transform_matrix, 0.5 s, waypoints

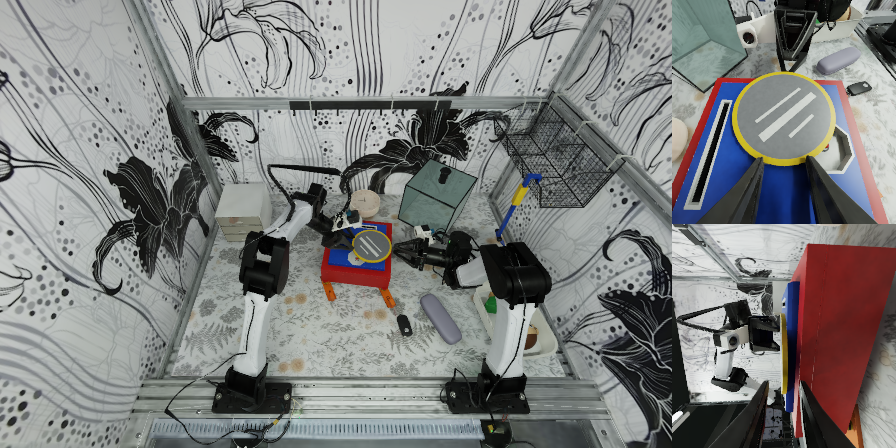R 400 -115 113, 29 95 -7, -1 -7 -100, 35. L 426 41 122, -11 -76 -64, -99 12 2, 42. Camera -137 80 901, 63 1 -77, 0 -100 -1
right matrix: 0.957 -0.013 0.291 0.400 -0.291 -0.068 0.954 -0.115 0.007 -0.998 -0.069 0.113; gripper: 0.035
left matrix: -0.061 -0.993 -0.105 0.426 -0.640 0.120 -0.759 0.041 0.766 0.021 -0.643 0.122; gripper: 0.042

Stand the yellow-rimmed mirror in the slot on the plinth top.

right matrix: 0.956 -0.013 0.294 0.400 -0.294 -0.065 0.954 -0.115 0.006 -0.998 -0.066 0.114; gripper: 0.034
left matrix: -0.069 -0.995 -0.073 0.428 -0.662 0.100 -0.742 0.021 0.746 -0.002 -0.666 0.123; gripper: 0.040
